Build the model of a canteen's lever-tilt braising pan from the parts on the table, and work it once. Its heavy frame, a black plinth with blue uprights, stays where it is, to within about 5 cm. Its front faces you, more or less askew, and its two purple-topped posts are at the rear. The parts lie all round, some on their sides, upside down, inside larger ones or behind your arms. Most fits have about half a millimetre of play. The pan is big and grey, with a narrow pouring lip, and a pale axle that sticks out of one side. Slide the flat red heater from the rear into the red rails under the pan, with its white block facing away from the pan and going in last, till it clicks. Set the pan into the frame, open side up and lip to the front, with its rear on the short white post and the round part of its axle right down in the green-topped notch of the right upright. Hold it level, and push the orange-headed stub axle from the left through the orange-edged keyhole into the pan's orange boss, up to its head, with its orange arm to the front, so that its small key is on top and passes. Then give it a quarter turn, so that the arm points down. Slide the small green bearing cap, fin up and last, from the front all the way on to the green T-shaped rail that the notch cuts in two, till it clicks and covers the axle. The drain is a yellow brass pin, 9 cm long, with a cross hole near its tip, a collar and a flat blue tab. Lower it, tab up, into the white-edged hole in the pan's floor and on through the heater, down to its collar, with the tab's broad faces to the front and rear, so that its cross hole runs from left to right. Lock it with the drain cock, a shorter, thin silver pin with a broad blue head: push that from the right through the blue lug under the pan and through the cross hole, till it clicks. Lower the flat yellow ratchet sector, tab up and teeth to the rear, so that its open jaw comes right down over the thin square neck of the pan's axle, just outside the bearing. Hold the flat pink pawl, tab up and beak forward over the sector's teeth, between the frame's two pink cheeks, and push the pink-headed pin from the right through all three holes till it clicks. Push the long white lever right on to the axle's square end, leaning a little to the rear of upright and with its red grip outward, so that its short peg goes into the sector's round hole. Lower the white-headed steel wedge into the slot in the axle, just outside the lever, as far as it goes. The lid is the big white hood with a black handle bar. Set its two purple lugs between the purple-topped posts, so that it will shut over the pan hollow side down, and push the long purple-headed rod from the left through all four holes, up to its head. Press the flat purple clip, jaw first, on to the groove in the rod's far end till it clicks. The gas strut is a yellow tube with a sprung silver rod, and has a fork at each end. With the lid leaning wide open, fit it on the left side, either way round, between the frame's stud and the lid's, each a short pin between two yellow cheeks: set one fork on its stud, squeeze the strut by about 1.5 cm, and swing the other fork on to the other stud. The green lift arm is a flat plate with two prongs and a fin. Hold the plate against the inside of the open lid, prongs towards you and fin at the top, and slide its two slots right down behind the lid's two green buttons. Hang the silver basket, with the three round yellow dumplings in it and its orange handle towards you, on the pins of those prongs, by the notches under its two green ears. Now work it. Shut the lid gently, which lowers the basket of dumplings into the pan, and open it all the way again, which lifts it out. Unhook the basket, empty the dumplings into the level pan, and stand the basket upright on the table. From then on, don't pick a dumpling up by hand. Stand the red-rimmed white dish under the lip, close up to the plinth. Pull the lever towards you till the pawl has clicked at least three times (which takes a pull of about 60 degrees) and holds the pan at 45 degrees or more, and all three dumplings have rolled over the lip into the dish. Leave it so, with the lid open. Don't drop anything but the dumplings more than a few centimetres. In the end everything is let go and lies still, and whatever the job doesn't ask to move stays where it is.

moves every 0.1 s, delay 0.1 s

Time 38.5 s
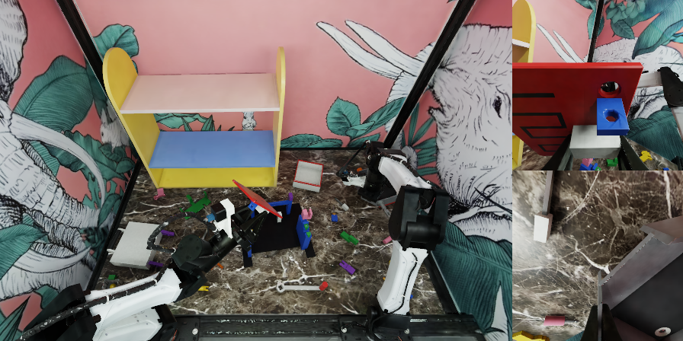C550 R607703384521598505561483578003 L504641338574472561557479421038

R500503499
R499503499
R499503499
R496502497499502502498 L512502491498507503490
R493501496499504503498 L525504481495514506490
R492501496499504503498 L525503482495514505490
R490499495499506505498 L528498476495517505490
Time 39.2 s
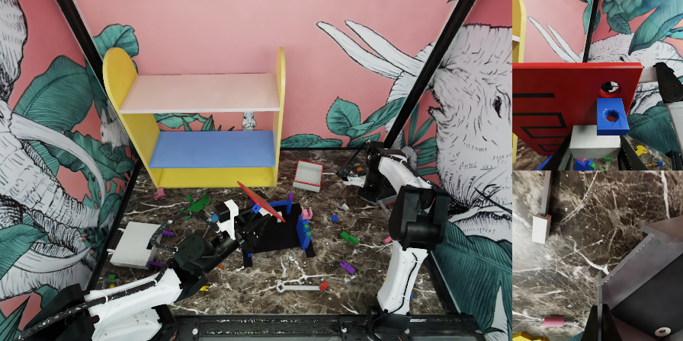C550 R607703384521598505561483577003 L508641335578475557553479418038

R487498494499507507498 L528496473494518505490
R484495493499509508498 L532493465494522505490
R482493492499510509498 L531490461494523505490
R485492494500508508498 L521495472495517504490
R484489494501509508498 L519496473495517504490
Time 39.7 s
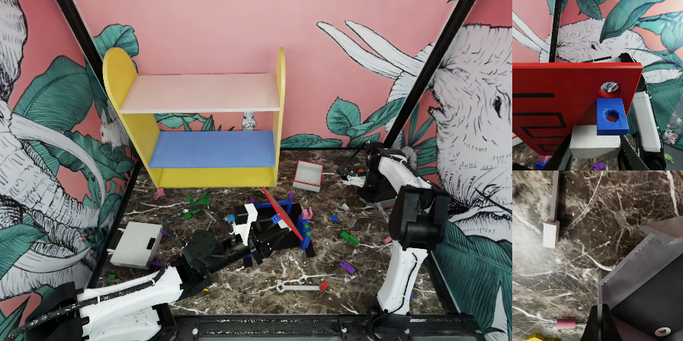C550 R605703383516599503568487572003 L519638324591482538534477409038

R482486494501511509498 L519496472495518504490
R479482493501514511498 L522494469495521503490
R477481491500515512498 L523493469495522503490
R474479490500517513498 L522502476495521504490
R472477489500518514498 L521508480494520506490
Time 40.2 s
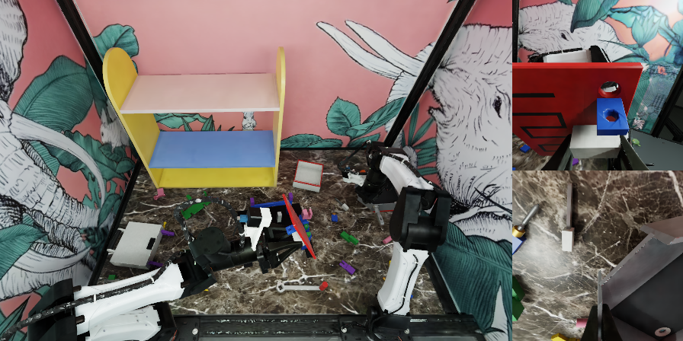C550 R601700380507600501579494561003 L527635314598486515511474404038

R470476488499519515498 L519511484494519506490
R469474487498520515498 L517511488494519505490
R468474487497520515498 L515510493495516504490
R468474486496520515498 L513509500496512503490
R468475485496520516498 L512507510497507502490
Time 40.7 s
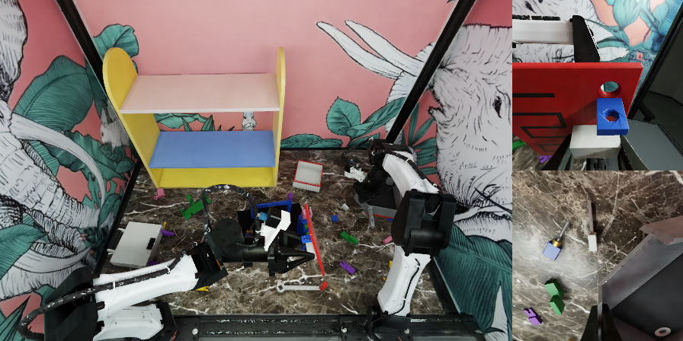C550 R594694377495600500590504543003 L533640310600493497495468405038

R468475484495520516498 L511504517498504500490
R468474485495521516498 L508500515
R467473486494522516498 L504497509
R468473489494523517498 L501493502501502497490
R470473491495524517498 L501491501501502497490
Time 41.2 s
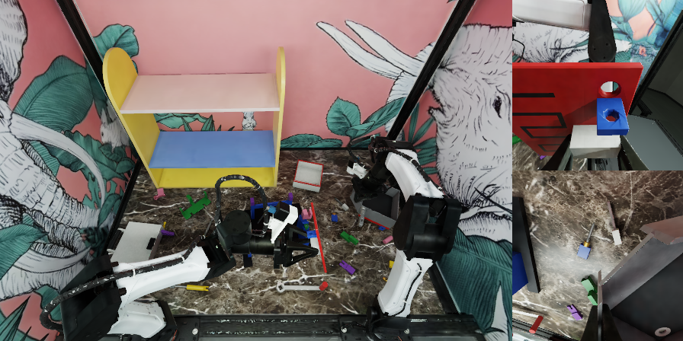C550 R587688374481598499596518520003 L536643314600496493493465407038

R476478492496518514498 L501492502
R478480493496517514498 L501493503
R479482494496516513498 L501496503
R479483494496516513498 L501499502
R482485494496512511498
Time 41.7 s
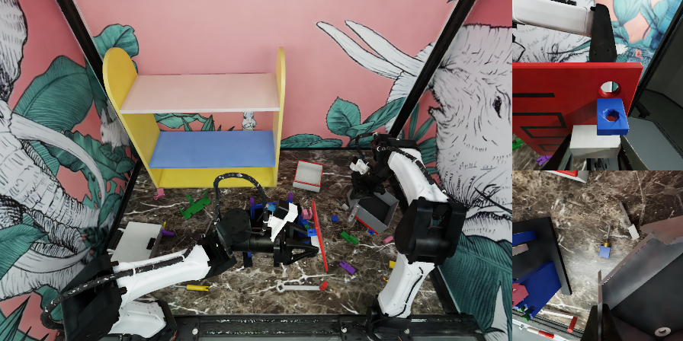C550 R581682373470595503595530497003 L536641314599494492490466406038

R483486495496511511498
R483487495496511512498
R482486496496512512498
R482485496497513513498
R485486496497510511498
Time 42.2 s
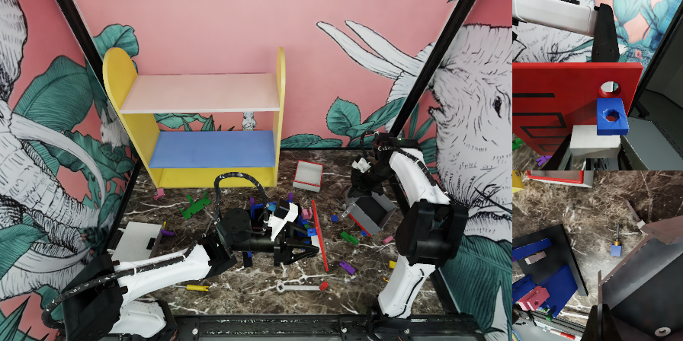C550 R579679373464593505592536485003 L536641314599494492490466407038

R487489496498507509498
R489493496498504508498
R490495496498503507498
R491495496498502507498
R491496496498502506498
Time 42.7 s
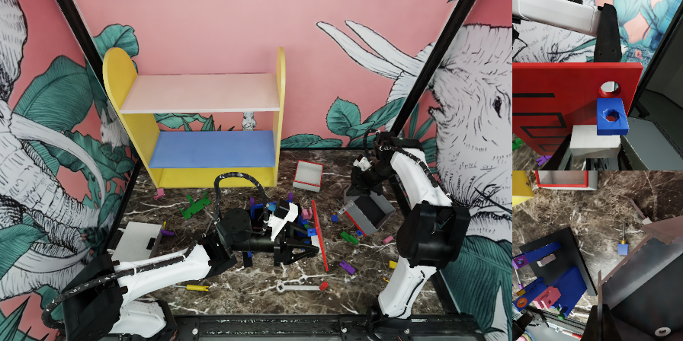C550 R577678373461592507590539480003 L536641314599494492490466407038

R492496496498501505498
R495497495498501504498
R497498496
R498500496
R500500498
